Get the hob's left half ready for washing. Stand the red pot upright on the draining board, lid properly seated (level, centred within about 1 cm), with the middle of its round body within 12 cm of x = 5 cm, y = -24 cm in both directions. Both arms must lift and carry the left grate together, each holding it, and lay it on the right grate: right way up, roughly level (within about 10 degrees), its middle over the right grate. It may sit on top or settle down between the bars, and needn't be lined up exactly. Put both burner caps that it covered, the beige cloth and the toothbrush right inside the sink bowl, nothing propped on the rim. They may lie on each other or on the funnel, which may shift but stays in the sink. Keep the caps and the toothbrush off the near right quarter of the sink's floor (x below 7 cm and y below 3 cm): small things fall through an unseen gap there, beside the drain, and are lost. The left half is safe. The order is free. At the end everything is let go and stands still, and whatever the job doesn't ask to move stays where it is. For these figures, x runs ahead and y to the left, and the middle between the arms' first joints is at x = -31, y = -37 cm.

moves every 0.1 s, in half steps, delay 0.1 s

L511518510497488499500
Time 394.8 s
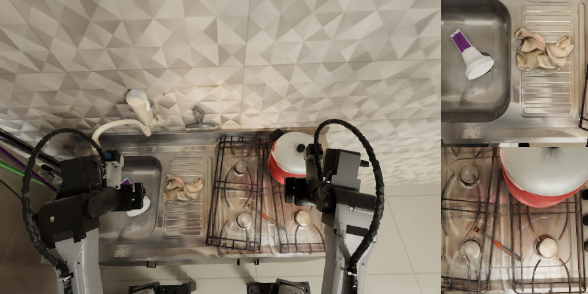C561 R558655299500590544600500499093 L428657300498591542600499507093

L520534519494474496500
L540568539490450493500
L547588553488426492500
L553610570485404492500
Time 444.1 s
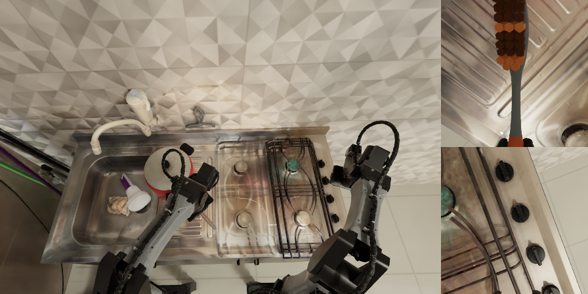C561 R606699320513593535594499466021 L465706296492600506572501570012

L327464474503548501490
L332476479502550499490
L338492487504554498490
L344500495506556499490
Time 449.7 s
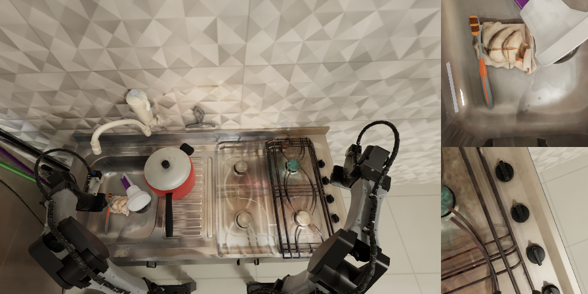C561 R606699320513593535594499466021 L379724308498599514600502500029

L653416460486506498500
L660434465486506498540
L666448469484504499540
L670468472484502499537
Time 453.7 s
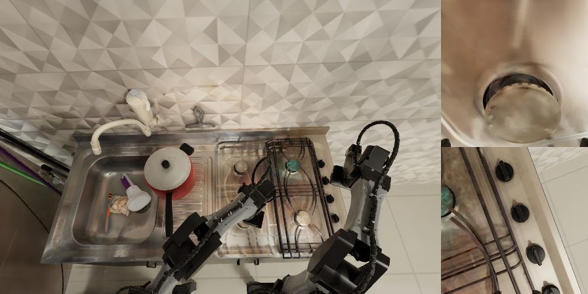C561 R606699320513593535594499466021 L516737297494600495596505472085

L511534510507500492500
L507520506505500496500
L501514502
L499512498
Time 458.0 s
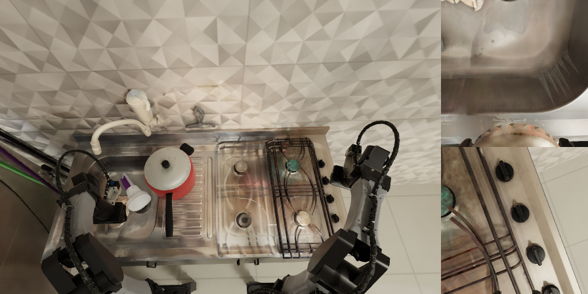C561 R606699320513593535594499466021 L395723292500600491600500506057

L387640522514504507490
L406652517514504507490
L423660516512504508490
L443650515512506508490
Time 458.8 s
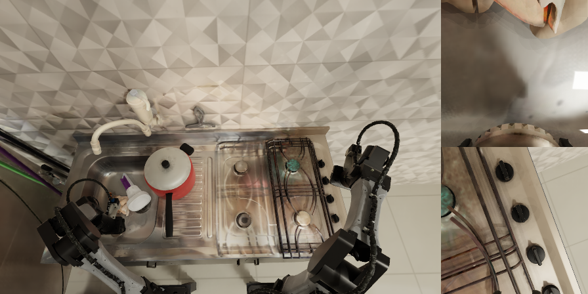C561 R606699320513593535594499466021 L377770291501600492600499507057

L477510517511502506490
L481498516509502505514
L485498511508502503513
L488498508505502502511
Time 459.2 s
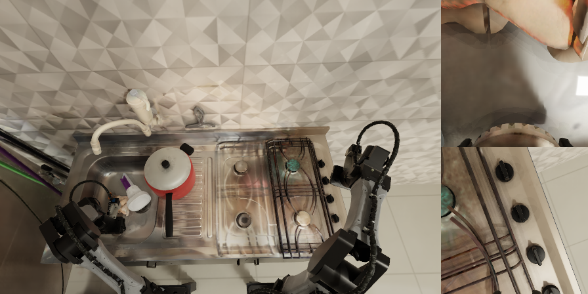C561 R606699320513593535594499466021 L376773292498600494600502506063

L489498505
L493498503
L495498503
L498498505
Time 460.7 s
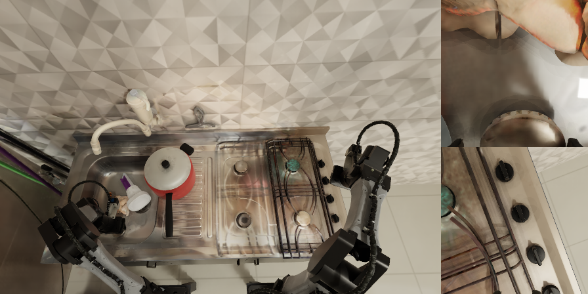C561 R606699320513593535594499466021 L375772293498600496600502506068

L519358513
L540330515502502499500
L563328513500504496500
L589342512499506489500
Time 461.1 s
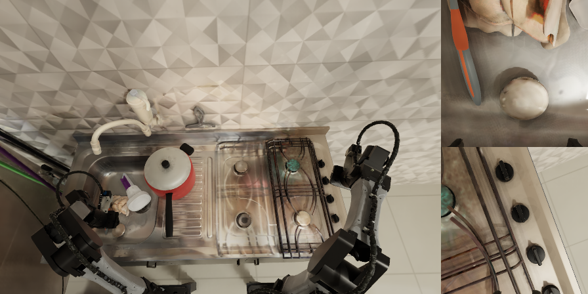C561 R606699320513593535594499466021 L375751297494600500600506505069

L603352512499508487500
L615360515501510488500
L621364519504510489500
L634372522506512489500
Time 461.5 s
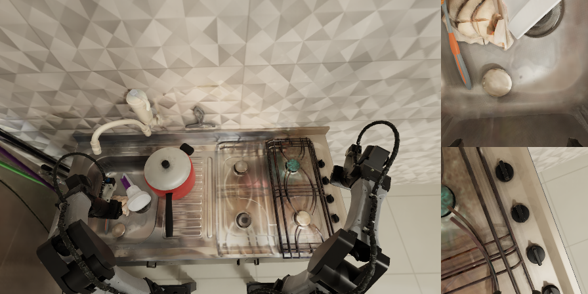C561 R606699320513593535594499466021 L389727302496600505600504497069

L639382524507512490500
L651400522507510490517
L657414520507510490517
L662436517508508490509
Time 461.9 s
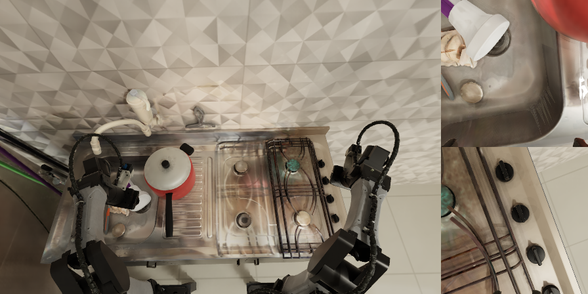C561 R606699320513593535594499466021 L412708309500599511599502485081

L663450519509508491500
L664470521510506493500
L665482523513504494500
L660496532513502494500
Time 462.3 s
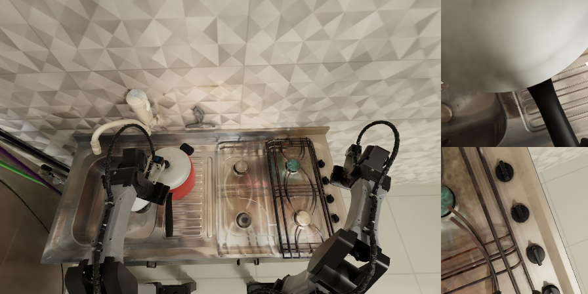C561 R606699320513593535594499466021 L441701313505599515596499473085

L656502542517502494500
L649514559518502496500
L647524575519502498500
L642530593522502499500
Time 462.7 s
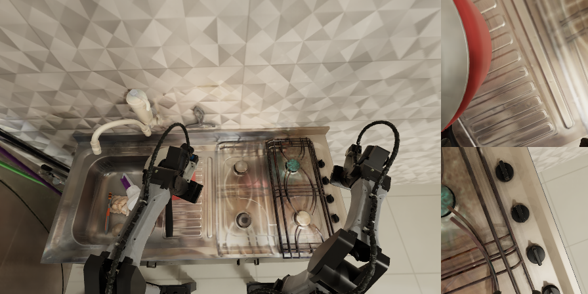C561 R606699320513593535594499466021 L469703318511598518593496464085

L639532601523502498500
L632534609523504498500
L630538614522504496500
L614538604522504496500
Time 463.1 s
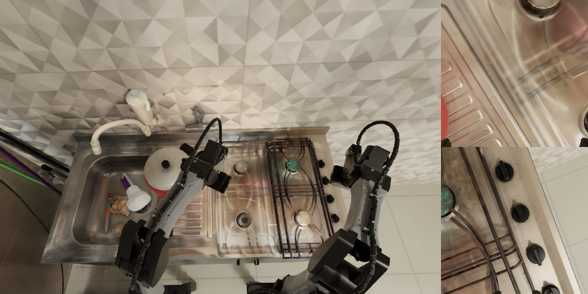C561 R606699320513593535594499466021 L493709331514596523590497457085

L599536591521504497500
L571524568517502499500
L553512557515500500500
L530504537512498501500
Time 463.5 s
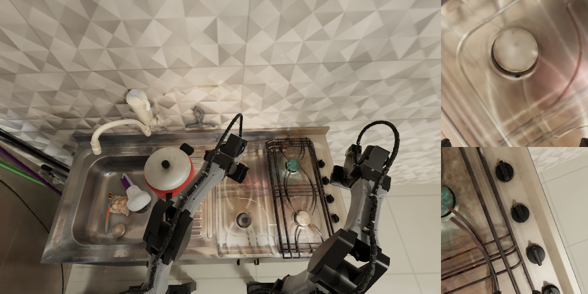C561 R606699320513593535594499466021 L509715343518594529588498452085

L515500524510498502500
L505502515507496501500
L501504513505496502500
L503502512505496502500
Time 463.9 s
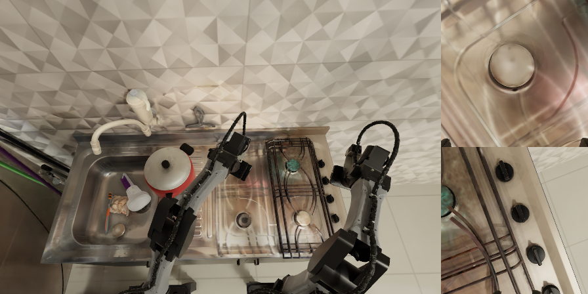C561 R606699320513593535594499466021 L511715345518594530588499452085

L505502511505496502500
L503502512505496502500
L504502509
L503502505
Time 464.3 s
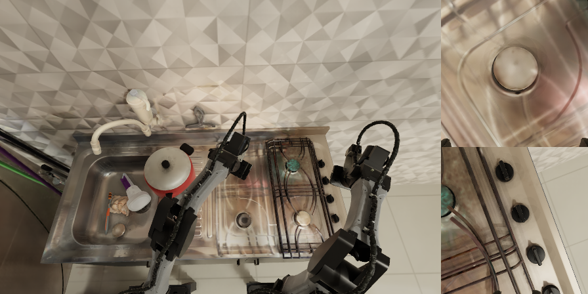C561 R606699320513593535594499466021 L511715346517593532588500453085

hold
hold
hold
hold
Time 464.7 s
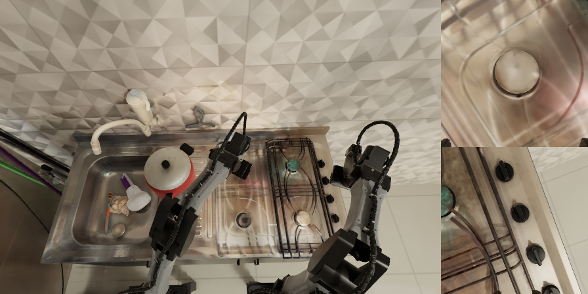C561 R606699320513593535594499466021 L511715347517593533589501453085

hold
L507520510496502502500
L515542522493502503500
L523580536487502506500
L523612536481502511500
L518616525480502509500
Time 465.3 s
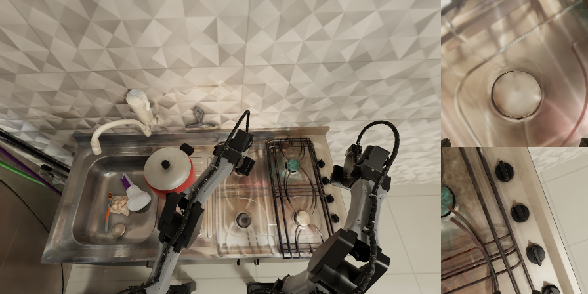C561 R606699320513593535594499466021 L515722353516593533589501454085

L510606513484502508500
L502574499487502506500
L503548503495502503500
L503522501
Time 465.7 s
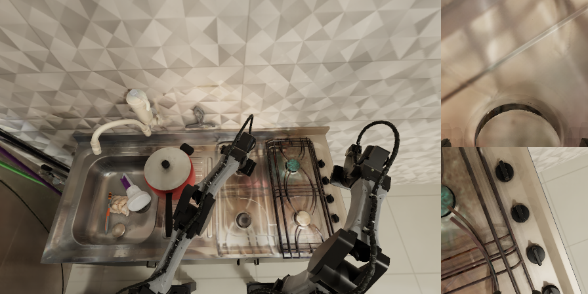C561 R606699320513593535594499466021 L518739358513595527588501453085

L501510497
L500504496
L501502497
L500502496
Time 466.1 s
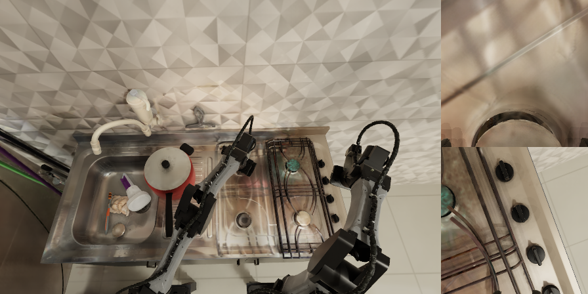C561 R606699320513593535594499466021 L518741358513596527588501453085

L500502496
L500502496
L500502496
L498502496498500501460
L498502496498500501460
L498502496498500501460
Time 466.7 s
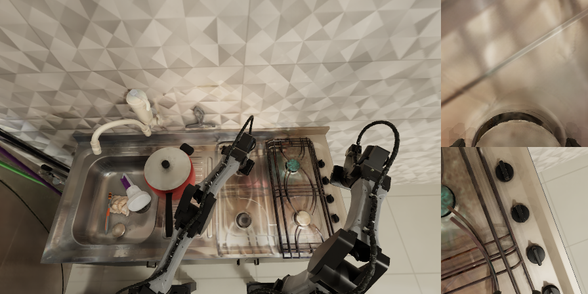C561 R606699320513593535594499466021 L518741358513596527588501453062

L497502497498500501460
L497502497498500501460
L497502497498500501460
hold
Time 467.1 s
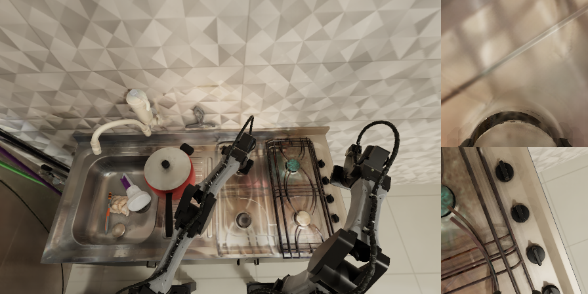C561 R606699320513593535594499466021 L518741358513596526588501453056

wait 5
L497476493
L493450490
L467412467498496501490
L442372447500494500490
L405354414500488500490
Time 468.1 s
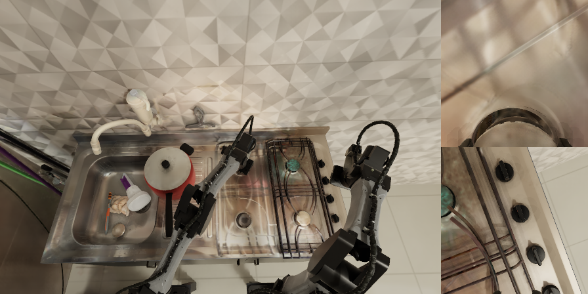C561 R606699320513593535594499466021 L517739356512596526588501453056

L381352401502484499490
L374364418511480495490
L374378428515478493490
L374392433514478491490
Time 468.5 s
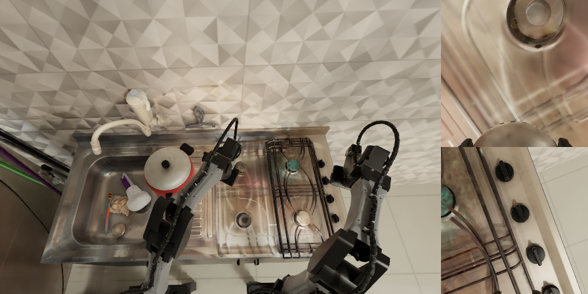C561 R606699320513593535594499466021 L498721336508598520591502458056

L372400434515478493490
L360412437513478494490
L351424435511480495490
L342442439509482496490
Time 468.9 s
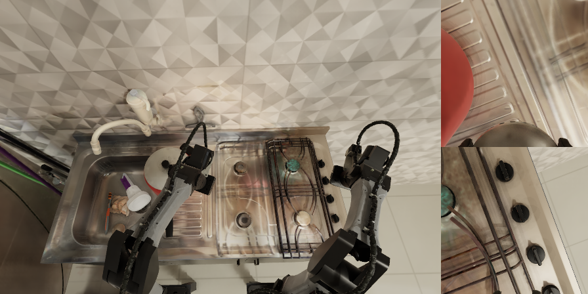C561 R606699320513593535594499466021 L474707324506597525595502470056

L339456442505486497490
L338470454505488497490
L338482460505492497490
L339500467505494497490
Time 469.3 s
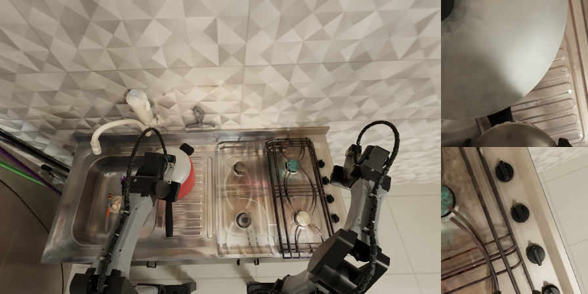C561 R606699320513593535594499466021 L444701315503596526599502484056

L341512470505496497490
L349532478508498498490
L352550485508498498490
L363580495508498498490
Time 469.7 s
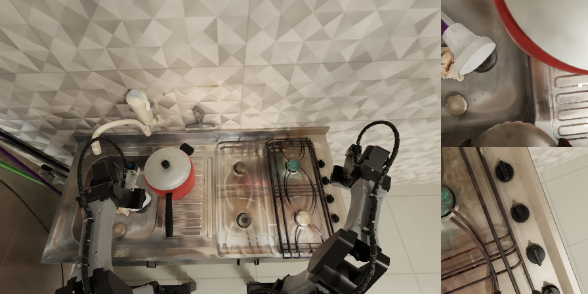C561 R606699320513593535594499466021 L415704309500597525600501495056

L366594505511498499490
L372604513514496502490
L374610519517494503490
L383620523519494507490
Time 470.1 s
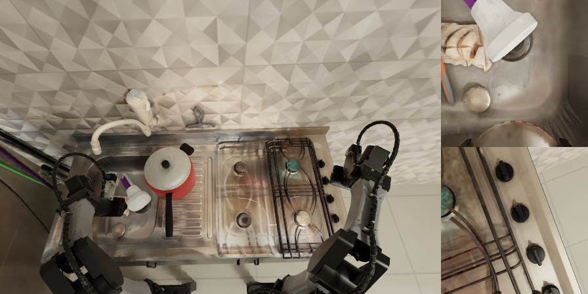C561 R606699320513593535594499466021 L393723305502598521600498502056

L388628525519494507490
L409636531519498509490
L422642536519500509490
L438626542521502512490
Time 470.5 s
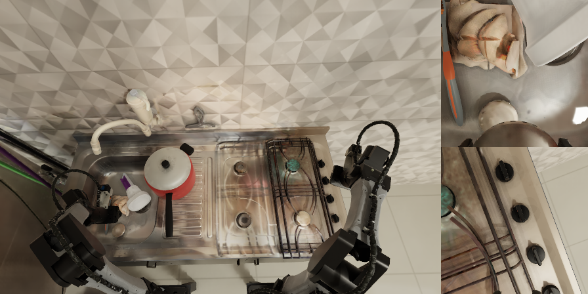C561 R606699320513593535594499466021 L379749303503598520600495507056

L446610545521502512490
L455572541522502514490
L460546538521500512490
L469512532518500511490
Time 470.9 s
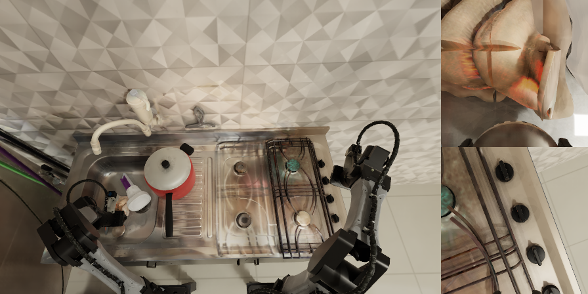C561 R606699320513593535594499466021 L376770304502598521600496506056

L471496529517500508490
L478488524514500507514
L481488520513500505514
L485490516512500503512
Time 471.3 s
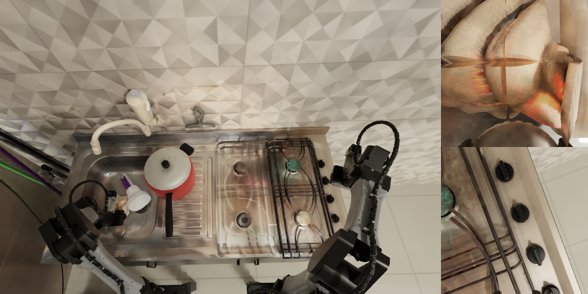C561 R606699320513593535594499466021 L374771306499597524600499506063

L489490514510498502500
L492492510509498500500
L495492509507500501500
L496494506
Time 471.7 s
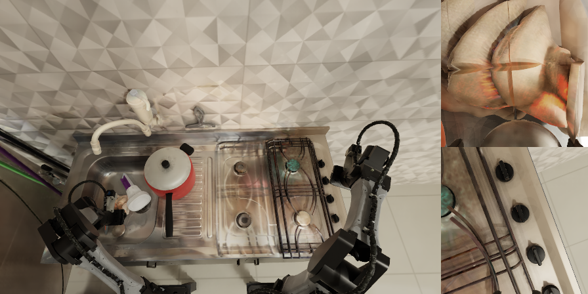C561 R606699320513593535594499466021 L372771308498596527600500506069

L498496501
hold
hold
hold
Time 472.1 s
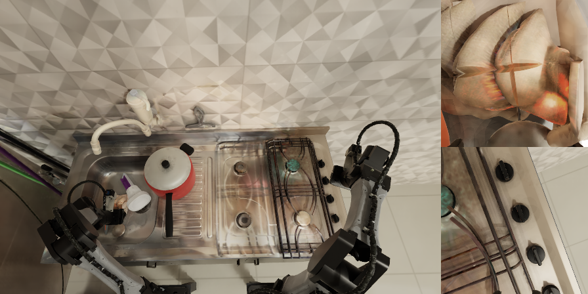C561 R606699320513593535594499466021 L372770308498596529600500506069

L503498497
hold
hold
hold
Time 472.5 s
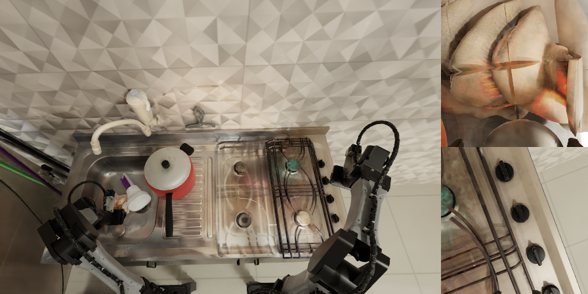C561 R606699320513593535594499466021 L372770308498596529600500506069

L498496501
L498496501
L498496501
L498496501
L498496501
L502474499
L505452497
L509408496
L512376492
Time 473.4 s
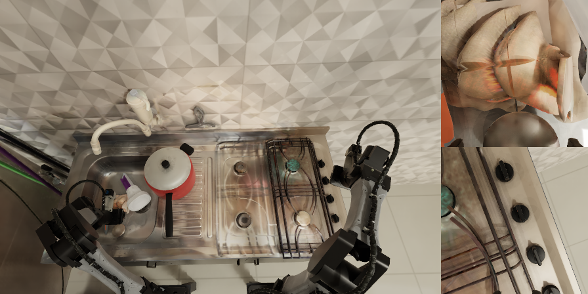C561 R606699320513593535594499466021 L372765308498595530600500506069

L510354484498496496500
L510348473497494495500
L503356459496492491500
L491360451496490491500
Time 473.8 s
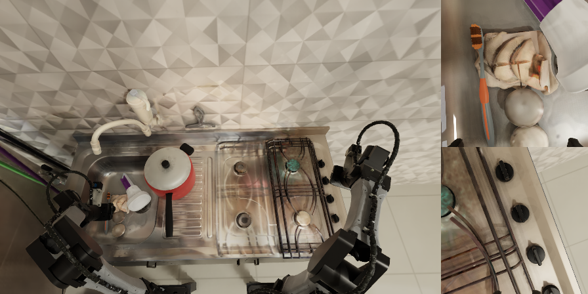C561 R606699320513593535594499466021 L371739307494594533600504507069

L482376456498490490500
L483392459499490489500
L494426468499494489500
L502452475497496488500
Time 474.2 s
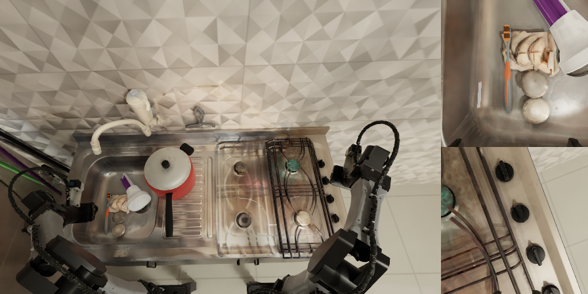C561 R606699320513593535594499466021 L365717301491594534599504514069

L507478486498500490500
L507490497498502492500
L505496502
L500496504
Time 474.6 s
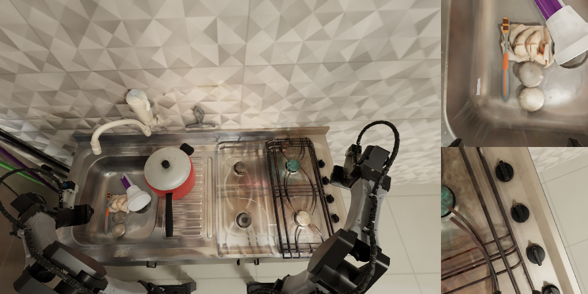C561 R606699320513593535594499466021 L365714298494594532599501515069

L497494508
L495494509
L494496507
L497502503
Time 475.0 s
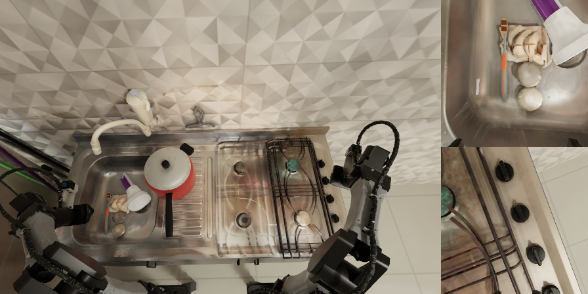C561 R606699320513593535594499466021 L365713298495594533599500515069

L500506500
L502508499
L502508499
L502508499
L502508499
L500508500
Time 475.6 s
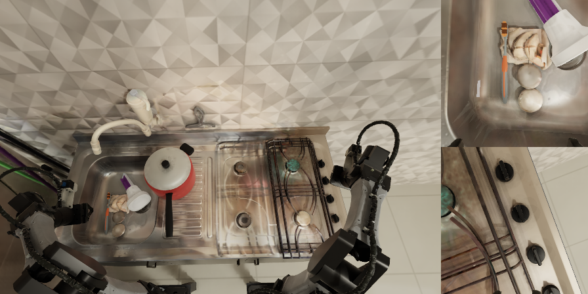C561 R606699320513593535594499466021 L365712299495594534599500515069

L500506500
hold
hold
hold
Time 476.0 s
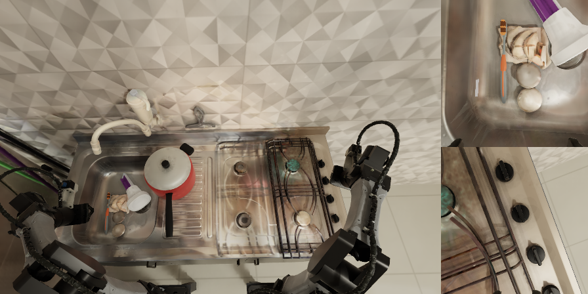C561 R606699320513593535594499466021 L365713299496594533599499515069

hold
hold
hold
hold
